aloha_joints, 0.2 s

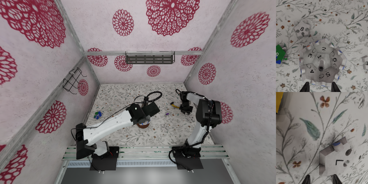R joints -9 115 77 -64 23 30, 302 -414 36, -23 -37 -90, -52 -73 44, 30. L joints -63 90 88 -66 -23 -44, 216 18 228, 52 -12 -85, -25 -97 -1, 30. Camera -56 59 799, 64 0 -77, 0 -100 0
[-1.107, 1.578, 1.544, -1.156, -0.408, -0.776, 0.32, -0.151, 1.999, 1.340, -1.116, 0.400, 0.516, 0.32]

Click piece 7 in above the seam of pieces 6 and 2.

[-1.107, 1.578, 1.544, -1.156, -0.408, -0.776, 0.33, -0.160, 2.011, 1.328, -1.109, 0.400, 0.515, 0.31]
